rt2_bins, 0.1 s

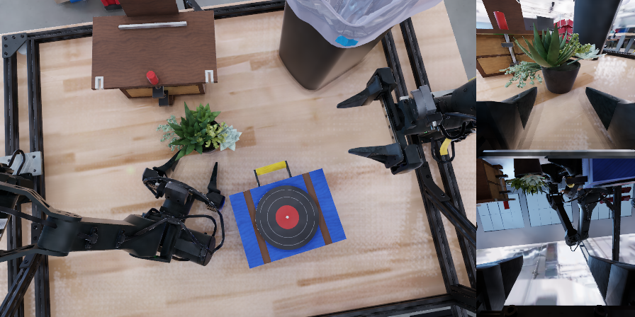R -6 -215 192, 1 100 -4, -99 1 11, 80. L 5 69 27, 86 -47 -21, -48 -88 0, 80. Camera -121 -3 697, 17 -3 -98, -15 -99 0

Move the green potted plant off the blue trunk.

0 128 128 128 128 128 128 0 131 126 127 128 128 128 0
